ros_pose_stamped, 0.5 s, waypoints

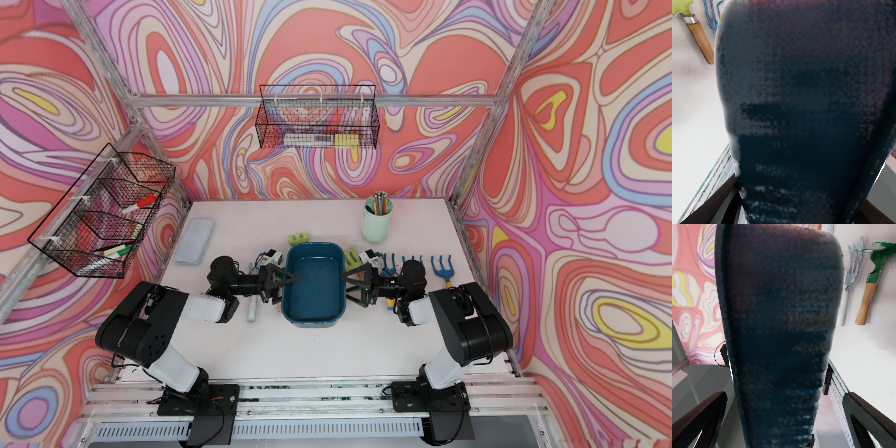R 244 -83 185, 3 100 0, -1 0 -100, 96. L 246 59 184, 0 -100 -1, 2 -1 100, 67. Camera -126 -54 899, 64 -1 -77, -1 -100 0
right_pose: {position: {x: 0.2437, y: -0.0834, z: 0.1846}, orientation: {x: -0.706, y: 0.014, z: -0.009, w: 0.708}}
right_gripper: {position: 0.0960}
left_pose: {position: {x: 0.2464, y: 0.0590, z: 0.1842}, orientation: {x: 0.710, y: 0.004, z: -0.007, w: 0.704}}
left_gripper: {position: 0.0670}

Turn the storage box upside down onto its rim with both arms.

right_pose: {position: {x: 0.2484, y: -0.0593, z: 0.1856}, orientation: {x: -0.707, y: 0.002, z: -0.001, w: 0.708}}
left_gripper: {position: 0.0545}
